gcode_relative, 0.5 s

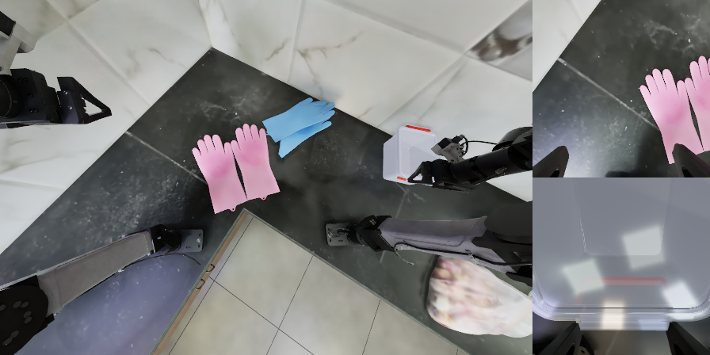R 157 -523 105, 0 0 -100, -27 -96 0, 76. L 272 357 318, 47 0 -88, 3 -100 2, 92. Camera 55 5 566, 28 -3 -96, -4 -100 2

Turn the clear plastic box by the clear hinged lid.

T1 G91 G1 X-7.3 Y-21.4 Z1.2 A0.0 B0.0 C14.1 S60.4
